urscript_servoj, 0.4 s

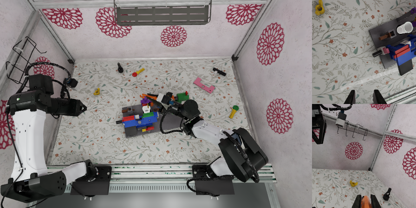R joints 33 88 35 64 -33 -11, 299 1 280, 40 90 16, 85 -43 30, 8. L joints 12 75 84 -83 21 19, 254 297 267, 34 -29 -89, -23 -95 22, 23. Camera -42 -35 905, 44 1 -90, -1 -100 -2
servoj([0.5728, 1.5412, 0.6127, 1.1159, -0.5675, -0.1915]) # right
rq_move(232) # right
servoj([0.2153, 1.3024, 1.4650, -1.4447, 0.3635, 0.3401]) # left
rq_move(192) # left

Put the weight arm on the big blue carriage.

servoj([0.5902, 1.4985, 0.5475, 1.3221, -0.4946, -0.0749]) # right
rq_move(255) # right
servoj([0.2146, 1.3027, 1.4707, -1.4446, 0.3652, 0.3408]) # left
rq_move(189) # left
